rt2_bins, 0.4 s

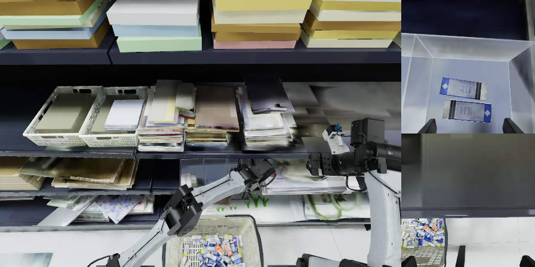R 272 -360 298, 46 0 -89, -2 -100 0, 95. L 385 -140 51, 64 1 -77, 8 -99 6, 63. Camera -83 35 882, 65 0 -76, 0 -100 0

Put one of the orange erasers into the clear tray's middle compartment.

0 128 128 128 128 128 128 0 128 128 128 127 128 128 89
